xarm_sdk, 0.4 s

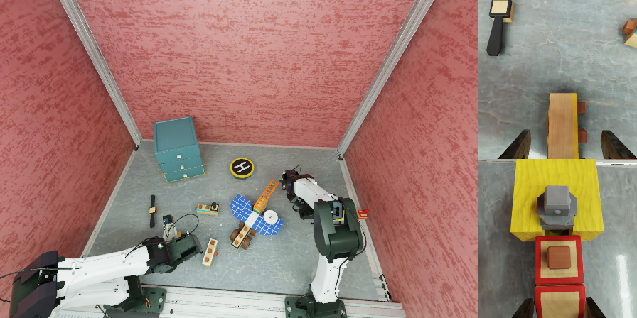R 336 -348 64, 2 -63 -78, -100 -3 1, 44. L 187 201 71, 60 20 -77, 31 -95 0, 61. Camera -78 -48 896, 63 3 -77, 6 -100 1
right.set_servo_cartesian([336.3, -348.0, 64.2, 179.5, -38.9, -87.7])
right.set_gripper_position(403)
left.set_servo_cartesian([187.4, 201.3, 70.9, -179.9, -39.5, 17.7])
left.set_gripper_position(551)

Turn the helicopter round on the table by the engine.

right.set_servo_cartesian([335.7, -331.5, 98.2, 179.0, -38.2, -86.9])
right.set_gripper_position(709)
left.set_servo_cartesian([187.4, 201.2, 71.0, -179.9, -39.6, 17.8])
left.set_gripper_position(558)
